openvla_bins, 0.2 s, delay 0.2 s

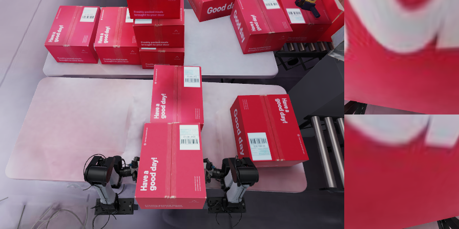R 136 319 1170, -96 -11 25, 23 -83 51, 94. L -141 315 1178, 97 -7 25, 19 84 -50, 95. Camera 1248, 1 -42 -91

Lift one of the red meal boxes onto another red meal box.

129 125 128 132 129 128 255 128 126 128 132 128 128 255
